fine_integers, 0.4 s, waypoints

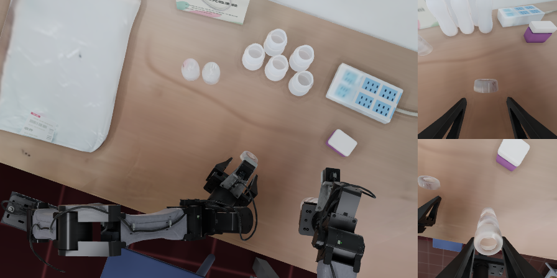R 238 -287 128, 20 4 -98, 21 -98 0, 44. L 274 -99 33, 77 -22 -60, -28 -96 -2, 69. Camera 208 -39 1412, 8 3 -100, 33 -94 0
23791,-28745,12838,-30853,-3330,-3229,4357,27380,-9893,3343,26848,-3971,13459,6941

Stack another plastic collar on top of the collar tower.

23958,-28764,12096,-30840,-3330,-3429,3282,29199,-10521,2864,26666,-4210,13631,6996
